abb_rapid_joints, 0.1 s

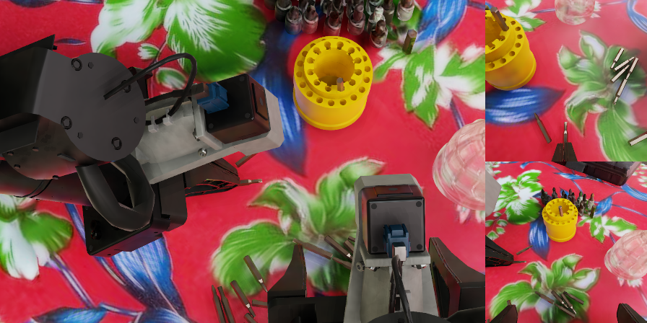R joints 59 97 36 29 3 2, 229 52 66, 48 70 -53, 82 -57 0, 78. L joints -44 59 4 12 -11 -10, 200 161 14, 64 -36 -67, -49 -87 0, 3. Camera 43 -74 833, 20 27 -94, 80 -60 0
T_ROB_R: MoveAbsJ [58.6,96.8,35.8,29.4,2.8,1.6], vmax, fine, tool0;
T_ROB_R: g_MoveTo 78.0;
T_ROB_L: MoveAbsJ [-44.1,59.4,3.9,11.9,-10.7,-9.7], vmax, fine, tool0;
T_ROB_L: g_MoveTo 2.8;

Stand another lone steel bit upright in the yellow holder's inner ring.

T_ROB_R: g_MoveTo 77.2;
T_ROB_L: MoveAbsJ [-44.3,54.0,7.3,4.0,-11.0,-10.5], vmax, fine, tool0;
T_ROB_L: g_MoveTo 0.0;
